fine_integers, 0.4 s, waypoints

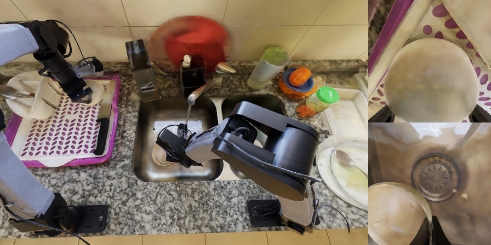R 216 8 34, 23 19 -95, -8 -97 -22, 4. L 414 355 201, 3 6 -100, -75 -65 -7, 90. Camera 51 -11 710, 42 -2 -91, -3 -100 1
21591,764,3448,-29102,1518,-3290,450,41445,35548,20137,-27918,12754,-75,8998

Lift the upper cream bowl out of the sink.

21525,662,3612,-29133,1514,-3274,0,41147,35754,20231,-28083,12696,211,7162
